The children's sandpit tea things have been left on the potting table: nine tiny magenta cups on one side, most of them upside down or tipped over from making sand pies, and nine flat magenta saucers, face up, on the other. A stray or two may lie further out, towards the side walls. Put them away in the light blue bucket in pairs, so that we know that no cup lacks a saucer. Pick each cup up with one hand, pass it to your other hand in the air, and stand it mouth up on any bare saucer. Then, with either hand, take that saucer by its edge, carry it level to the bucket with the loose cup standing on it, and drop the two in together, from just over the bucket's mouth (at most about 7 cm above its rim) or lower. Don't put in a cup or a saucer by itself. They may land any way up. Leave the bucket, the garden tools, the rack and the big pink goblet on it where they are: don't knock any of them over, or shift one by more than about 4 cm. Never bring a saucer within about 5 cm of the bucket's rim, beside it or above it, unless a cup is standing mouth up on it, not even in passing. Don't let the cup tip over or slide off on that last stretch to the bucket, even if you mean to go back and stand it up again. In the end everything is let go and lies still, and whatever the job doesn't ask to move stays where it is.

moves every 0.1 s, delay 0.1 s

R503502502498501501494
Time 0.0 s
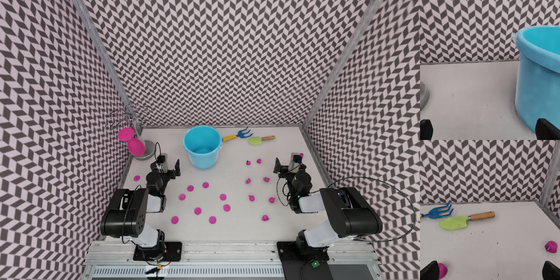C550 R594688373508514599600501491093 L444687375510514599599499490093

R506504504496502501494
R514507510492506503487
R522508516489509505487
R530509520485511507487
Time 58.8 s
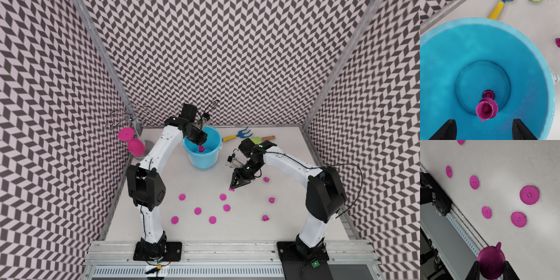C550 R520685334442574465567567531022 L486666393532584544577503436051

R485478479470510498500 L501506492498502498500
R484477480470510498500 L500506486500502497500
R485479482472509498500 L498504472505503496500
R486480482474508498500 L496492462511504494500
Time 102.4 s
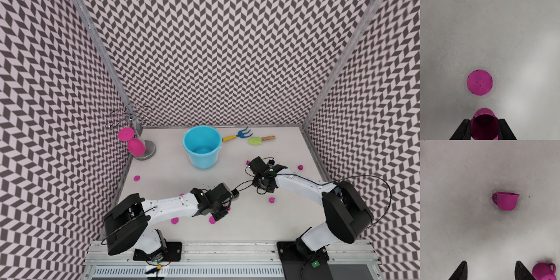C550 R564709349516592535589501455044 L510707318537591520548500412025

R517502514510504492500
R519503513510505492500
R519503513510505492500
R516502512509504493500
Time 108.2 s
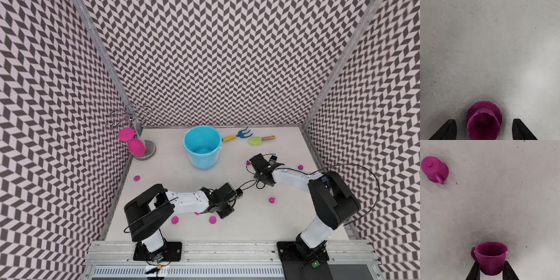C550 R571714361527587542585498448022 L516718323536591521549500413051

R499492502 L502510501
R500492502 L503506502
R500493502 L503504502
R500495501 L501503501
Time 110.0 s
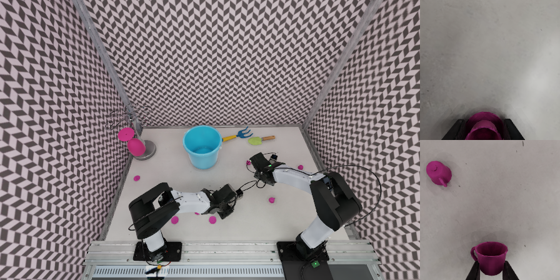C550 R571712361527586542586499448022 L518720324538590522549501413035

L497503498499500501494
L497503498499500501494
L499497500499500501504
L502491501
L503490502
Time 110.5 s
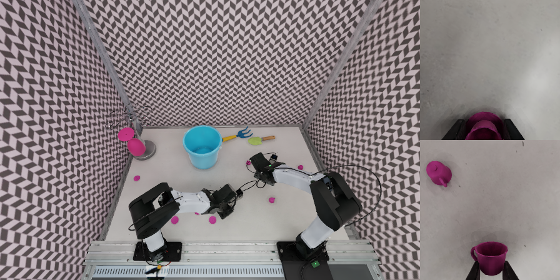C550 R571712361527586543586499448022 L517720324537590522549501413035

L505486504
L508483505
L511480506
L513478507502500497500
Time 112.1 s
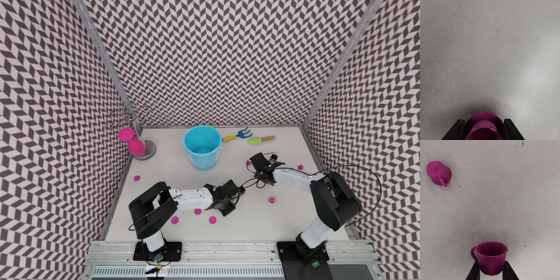C550 R571712361527586543586499448022 L519716325534592520550500413035

L505492503502500497500
L504494502
L503497502
L501499501
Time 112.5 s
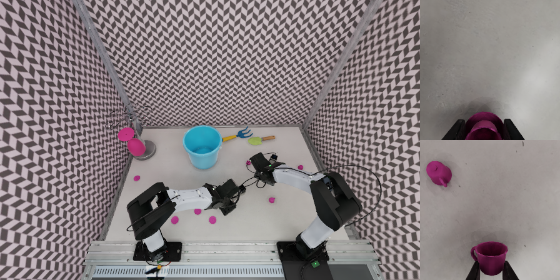C550 R571712361527586543586499448022 L520714326536591521550500413035

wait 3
R497499499501499500500 L498497502
R495498498502498500500 L497494505
R488496496505495501500 L493485512500499500500
R482496493506492501500 L487478519
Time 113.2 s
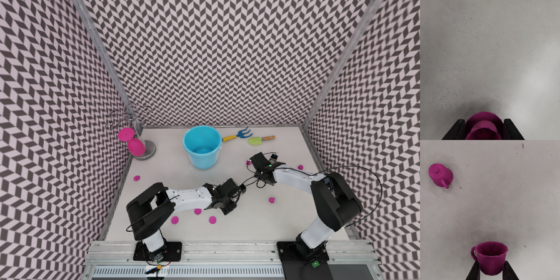C550 R570710362526585545586501448022 L520712327537590522551500414035

R477498489507489500500 L482473524499499502500
R477499488507489500500 L480472524499500503500
R480500490507490500500 L480476519497501504500
R480499491507490500500 L478477516497501504500
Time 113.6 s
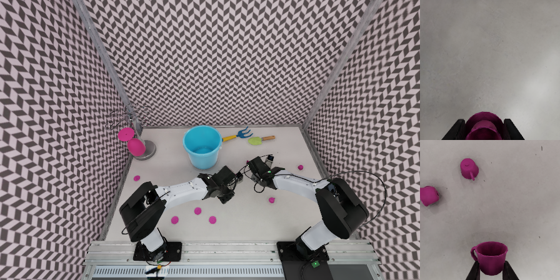C550 R563708359520582554591506458022 L517700338538588527555501417035

R480498492507490500500 L477477515496501504500
R479498492507490500500 L477475515496502504500
R479498491507490500500 L479474516496502504500
R479498491508490499500 L479474516496502504500
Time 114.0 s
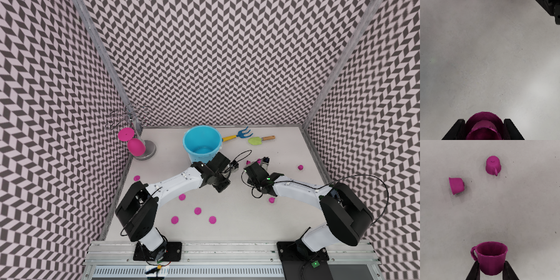C550 R556706358513577562594510468022 L512690347537589528558501418035

R479498491508490499500 L479476514496502504500
R480498491508490500500 L478479515495502504500
R480498492508490500500 L478482515494502505500
R480497492508490500500 L480485516493501505500
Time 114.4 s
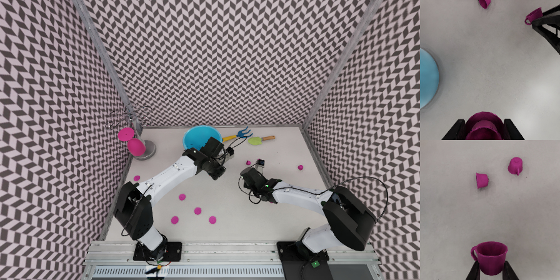C550 R550704355506572569597513479022 L506676356538587531560503420035

R478497492508490500500 L480490518493501505500
R478497492508490500500 L479494519492502505500
R479497492508490501500 L479495520492502505500
R479497492508490501500 L479497523492502504500
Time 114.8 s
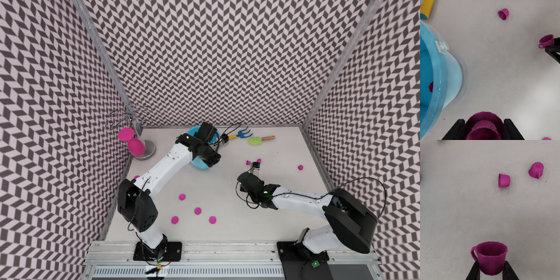C550 R543702353498566575598514490022 L501667366536588532562503422035

R479496492509489501500 L479501524492502504500
R478496491509489501500 L479504525492502504500
R477495491509489501500 L479510527492502504500
R476494491509489501500 L479514528492502503500
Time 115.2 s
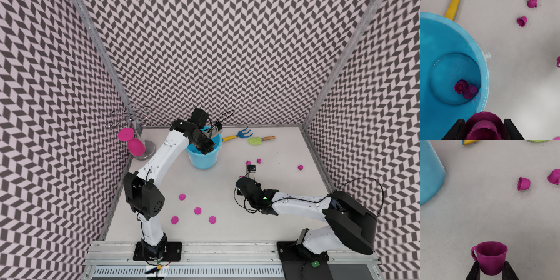C550 R536700351489560579599516501022 L494662378534588533564504423035

R477494492509490501500 L481517527492502502500
R474495490510488501500 L482521526492502502500
R471495489511487501500 L484523525492502502500
R468495488512485501500 L488523518493503502500
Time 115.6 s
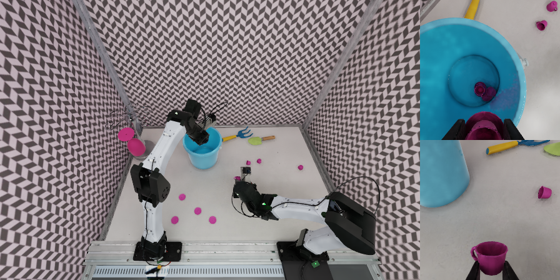C550 R528696348479552583598517514022 L488662389533588533566504425035

R466495488512485501500 L491523511493503501500
R469498488511486500500 L495520501493503501518
R471498489510486500500 L499517498493503501518
R478501491508489500500 L501516497494503500512
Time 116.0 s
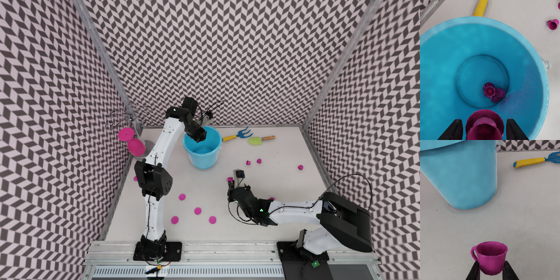C550 R519693345467541585594516529022 L486663393532589532566504425051

R484503492506491500500 L501517498494503500500
R489506493503494499500 L504518491492503499500
R492509493501495499500 L507517485490504499500
R495511494500496498500 L513514473486504497500
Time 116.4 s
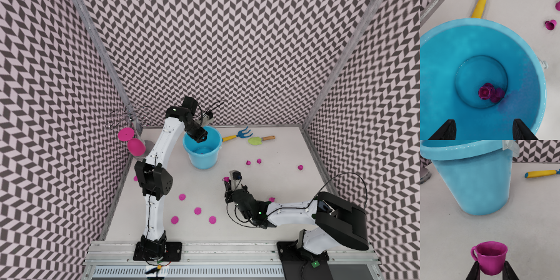C550 R516691345463536586593515534022 L486663392533589531565502424051

R496512494500496498500 L519511462483505495500
R496512494499496498500 L519508462483505495500
R496513494499497498500 L523507456483505494500
R497512495499497498500 L524505452482505493500
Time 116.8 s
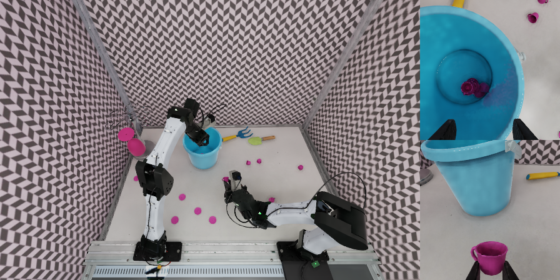C550 R515692345462536585593514535022 L490665384538591519562490422051

R498507496 L524504451482504492500
R498502498 L524503450482504491500
R497499499 L525505450482504490500
R498500499 L522507455483503491500
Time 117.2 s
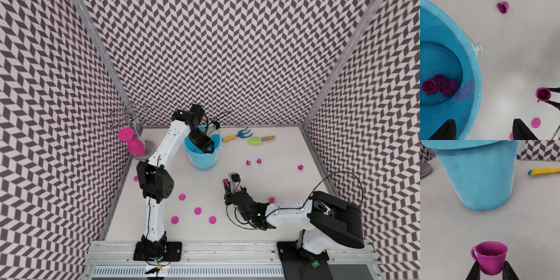C550 R515694344461537585592514536022 L497668372544590502557474422051

L523514459483504491500
L523518462484504490500
L522518466485504490500
L521518470487503490500
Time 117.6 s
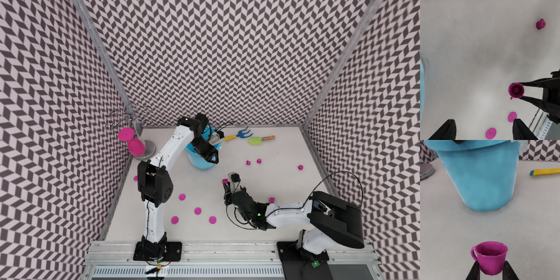C550 R515693344461537584592514537021 L502676361549586485552458426051

L520514475489503490500
L518512477490503491500
L516509480491502492500
L514507482492502493500
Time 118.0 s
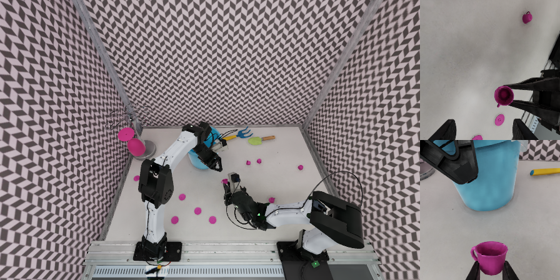C550 R515694344461537584592514537021 L506681356554581477548448429051

L510505485493502495500
L509504486494502496500
L508505486493501496500
L508508484492502497500
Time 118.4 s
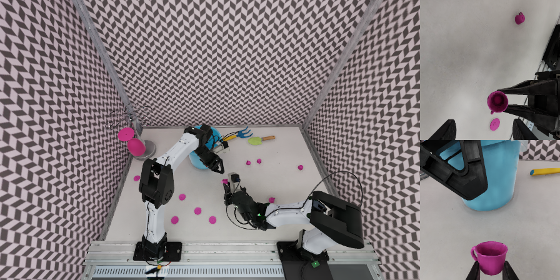C550 R515694344461537584592514537021 L508683354557578474545444430051

L507508484492502497500
L508508485492502497500
L507509485492502497500
L506508487493501498500
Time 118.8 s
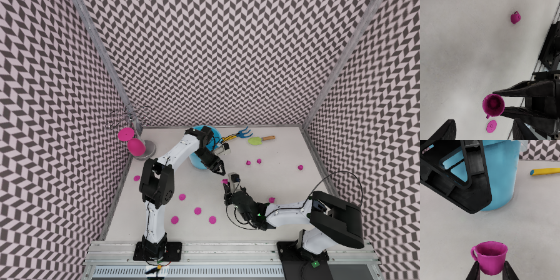C550 R515694344461537584592514537021 L510684352558576472543442431051

L504507488494501499500
L504506489494501499500
L503505489494501499500
L503505489494501500500
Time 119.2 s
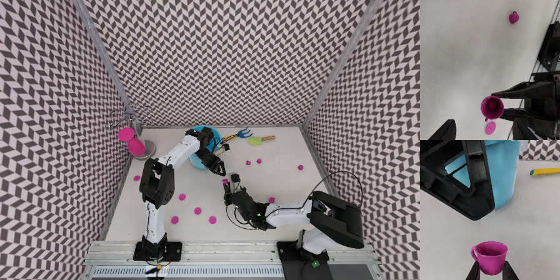C550 R515694344461537584592514537021 L510684352559576471543441431051

L503505489494501500500
L502505490495501500500
L500504493495500500500
L499503496497500501500
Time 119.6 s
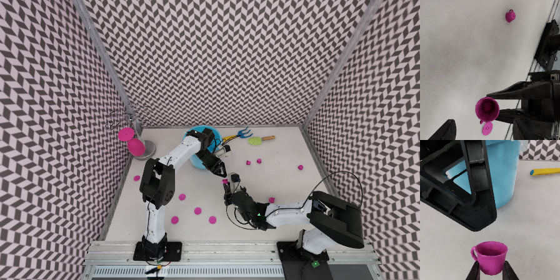C550 R515694344461537584592514537021 L511685350559574468541439433051

L499502498
L499502499
hold
hold
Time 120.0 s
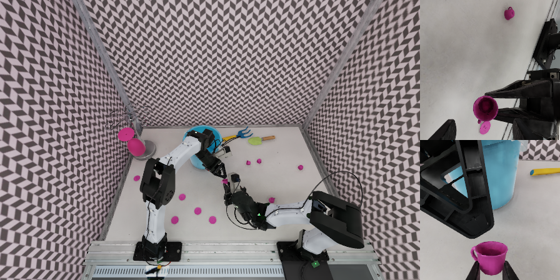C550 R515694344461537584592514537021 L511685349559574467542438434051

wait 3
L502503499
L505507496500500499500
L507510495
L508509496
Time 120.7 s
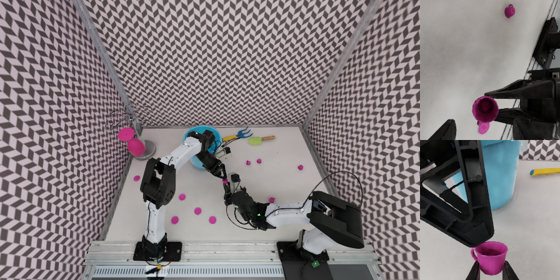C550 R515694344461537584592514537021 L511688347558574465542437435052

L509505499502500497500
L509503501503500496500
L509503501502500496500
L508501501502500496500
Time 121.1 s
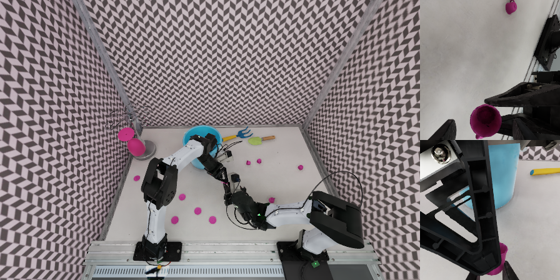C550 R515694344461537584592514537021 L513691346558573465542436436052

L507500501502500496500
L506501501502499497500
L505500502502499498500
L504498502503500498500
